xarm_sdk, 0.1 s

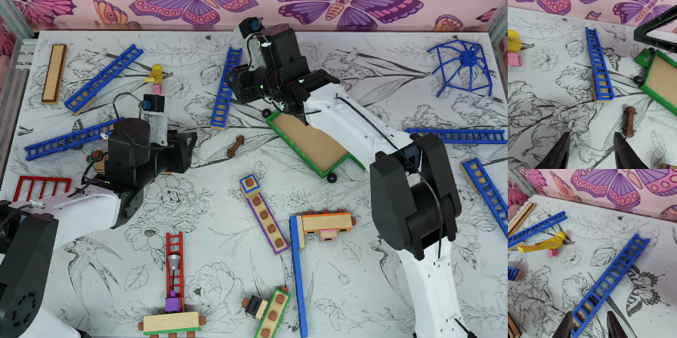R 534 39 114, 53 57 -63, 50 -81 -32, 31. L 419 145 80, 75 -39 -54, -27 -92 29, 43. Camera 3 2 866, 40 0 -92, 0 -100 0
right.set_servo_cartesian([534.5, 38.8, 113.9, -152.8, -45.3, 11.5])
right.set_gripper_position(289)
left.set_servo_cartesian([419.4, 144.6, 80.4, 151.5, -52.2, 6.7])
left.set_gripper_position(397)

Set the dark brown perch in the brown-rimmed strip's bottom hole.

right.set_servo_cartesian([534.6, 39.4, 113.0, -152.4, -45.4, 11.3])
right.set_gripper_position(296)
left.set_servo_cartesian([394.5, 106.3, 69.0, 166.2, -67.3, -16.2])
left.set_gripper_position(395)
